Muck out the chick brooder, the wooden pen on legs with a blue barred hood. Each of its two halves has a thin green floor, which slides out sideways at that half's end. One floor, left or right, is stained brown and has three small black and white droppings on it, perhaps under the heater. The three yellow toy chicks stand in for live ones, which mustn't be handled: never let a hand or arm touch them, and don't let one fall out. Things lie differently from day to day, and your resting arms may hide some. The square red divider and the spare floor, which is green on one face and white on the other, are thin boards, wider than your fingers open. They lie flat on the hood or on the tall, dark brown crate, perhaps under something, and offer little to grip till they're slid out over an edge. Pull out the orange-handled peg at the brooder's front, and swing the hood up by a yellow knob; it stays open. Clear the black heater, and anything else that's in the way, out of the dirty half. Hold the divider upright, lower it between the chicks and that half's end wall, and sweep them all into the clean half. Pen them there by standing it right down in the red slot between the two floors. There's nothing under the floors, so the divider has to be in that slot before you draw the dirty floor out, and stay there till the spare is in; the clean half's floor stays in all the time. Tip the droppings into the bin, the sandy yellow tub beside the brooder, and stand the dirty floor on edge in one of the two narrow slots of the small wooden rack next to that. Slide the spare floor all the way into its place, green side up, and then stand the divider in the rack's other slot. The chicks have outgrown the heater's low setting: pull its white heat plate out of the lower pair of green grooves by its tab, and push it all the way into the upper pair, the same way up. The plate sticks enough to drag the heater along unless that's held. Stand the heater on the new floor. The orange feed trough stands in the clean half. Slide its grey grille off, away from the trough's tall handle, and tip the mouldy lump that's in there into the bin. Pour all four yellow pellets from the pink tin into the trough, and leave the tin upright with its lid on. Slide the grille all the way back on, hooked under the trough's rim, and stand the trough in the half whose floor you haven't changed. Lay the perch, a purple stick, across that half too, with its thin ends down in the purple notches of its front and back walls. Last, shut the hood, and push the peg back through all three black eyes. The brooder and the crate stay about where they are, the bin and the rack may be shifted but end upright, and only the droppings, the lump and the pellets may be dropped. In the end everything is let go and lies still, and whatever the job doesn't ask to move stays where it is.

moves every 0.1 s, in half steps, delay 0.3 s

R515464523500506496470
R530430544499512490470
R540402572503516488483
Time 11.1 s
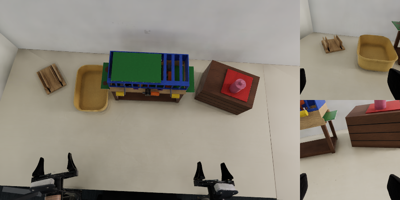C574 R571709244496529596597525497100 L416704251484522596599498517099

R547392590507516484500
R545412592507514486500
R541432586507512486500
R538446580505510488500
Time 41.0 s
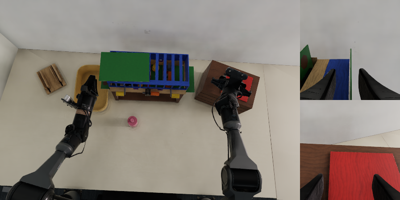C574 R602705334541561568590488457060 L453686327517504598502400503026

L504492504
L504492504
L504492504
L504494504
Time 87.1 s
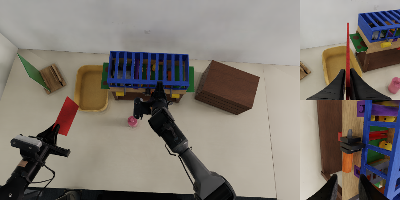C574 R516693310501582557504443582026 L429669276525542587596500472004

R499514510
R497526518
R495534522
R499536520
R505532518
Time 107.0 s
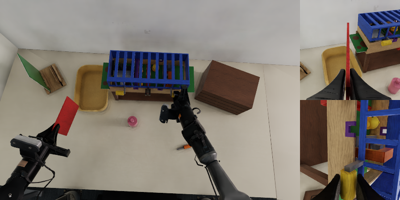C574 R536696314488564576503424564019 L429668276525542587596500472004

R501400520516500499500
R502376530522500501500
R503368546526498503500
R501374556528498502500
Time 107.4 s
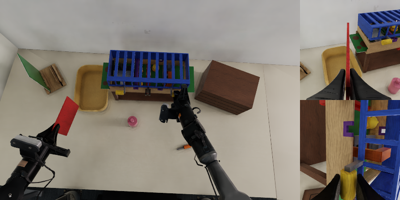C574 R536694315489564576502424564019 L429668276525542587596500472004

R501392564524498501500
R504410566518500501500
R504424572518500501500
R502432576518500501500
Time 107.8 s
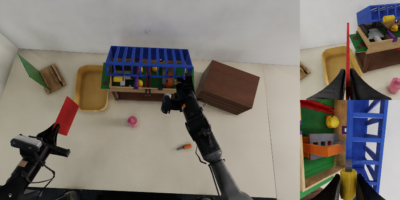C574 R536674323488553584502415553019 L429668276525542587596500472004

R502442578516500501500
R502454576514500501500
R501466558510500501500
R501478550508500502500
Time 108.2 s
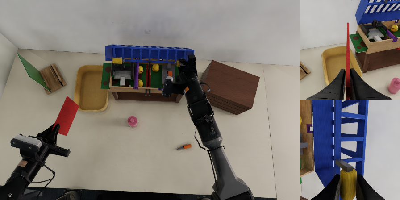C574 R537661338488542590501409542019 L429668276525542587596500472004

R500484542508500502500
R500488538508500502500
R500492532
R501494520
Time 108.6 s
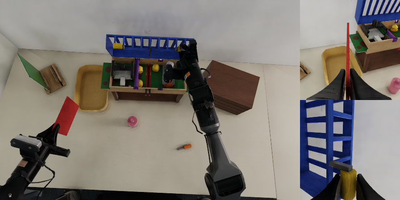C574 R537657347488537592501407537019 L429668276525542587596500472004

R501496514502500502500
R501498512
R499498514502500502500
R501498514
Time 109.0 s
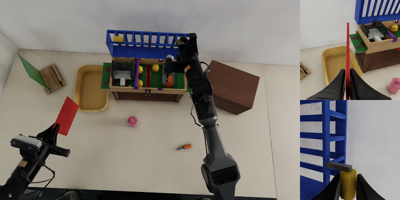C574 R537656353488533594501406534019 L429668276525542587596500472004

R501498514502500502500
R499498514
R500500508
hold
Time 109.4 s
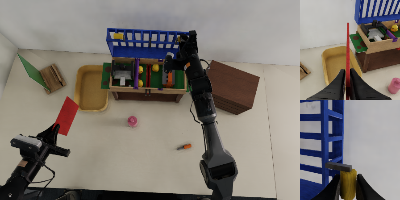C574 R537656356488531594501405532019 L429668276525542587596500472004

hold
hold
R500500498498500502517
R500500498498500500517
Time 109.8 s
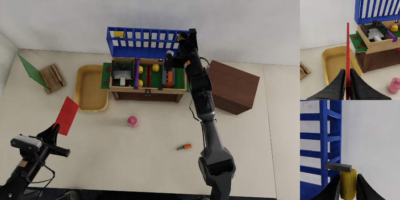C574 R537656357488531595501405531019 L429668276525542587596500472004

R500500498498500500511
hold
R500504500
hold
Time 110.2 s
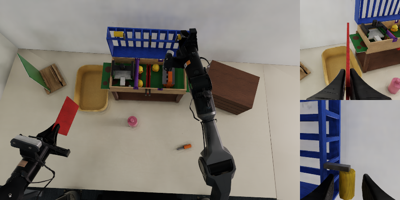C574 R537655357488531594502405531035 L429668276525542587596500472004

hold
R501496478
R504490458
R505480442
R505472436
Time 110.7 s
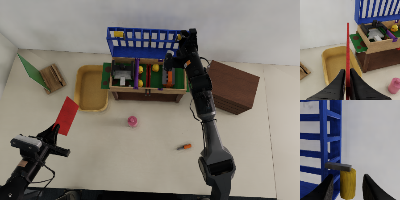C574 R537656357488532594502405532036 L429668276525542587596500472004

R499472454
R495476474506498502500
R500486462501504516500
R509498441496508528500
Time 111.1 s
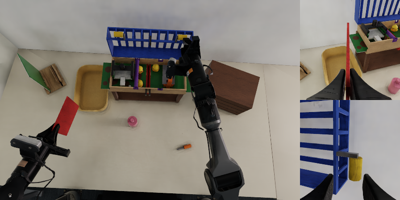C574 R539655348489534593502406534036 L429668276525542587596500472004

R516500425492512538500
R518498419492512542500
R518498419492514544500
R522500419492514544500
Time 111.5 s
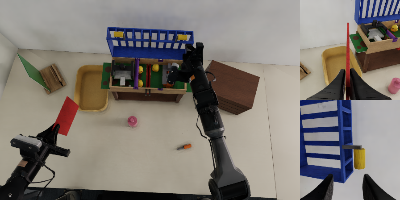C574 R541657342490537592511408538036 L429668276525542587596500472004

R524502421492516544500
R524502421490516545500
R522504421491514547500
R524506421491514547500
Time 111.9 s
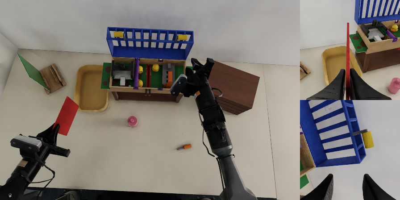C574 R545658329489541591534416542036 L429668276525542587596500472004

R524508421489516547500
R524510421488516545500
R524510421488516545500
R524516419486516545500
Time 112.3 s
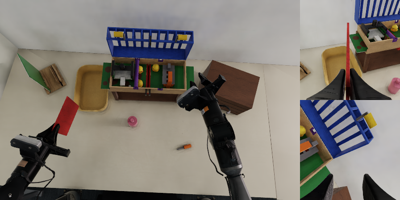C574 R550661314487545589560432543036 L429668276525542587596500472004

R524518419484516545500
R523518417484516545500
R523518417484514545500
R522518417486514545500
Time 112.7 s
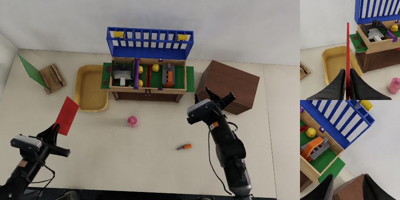C574 R554662301484547587578452540036 L429668276525542587596500472004

R520518423486514541500
R516518431488510535500
R513516443490508529500
R506510462493504518500
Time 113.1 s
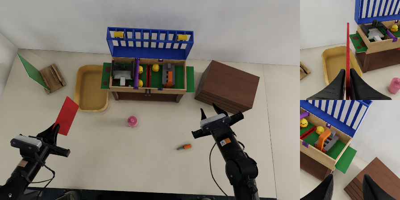C574 R558665290481549585589473536036 L429668276525542587596500472004

R504510470495504514500
R504510472495504512500
R506510472495504510500
R505510474497502510500
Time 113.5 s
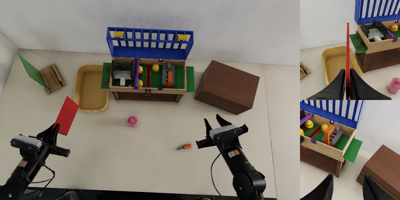C574 R560666282477551583594489532036 L429668276525542587596500472004

R505508476497502510500
R503508476496502508500
R501508476496502508500
R501508478496502508500
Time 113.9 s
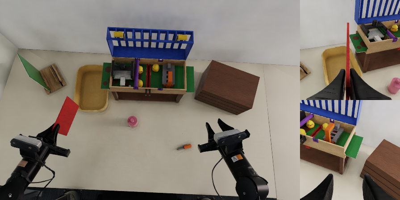C574 R562667278476551583595496530036 L429668276525542587596500472004

R501508484496500506500
R499506490
R498506492
R498506494
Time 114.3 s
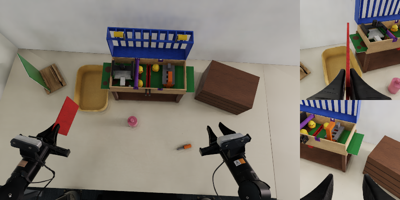C574 R562667276475551582596501528036 L429668276525542587596500472004

R498506494
R498506494
R498504496
hold
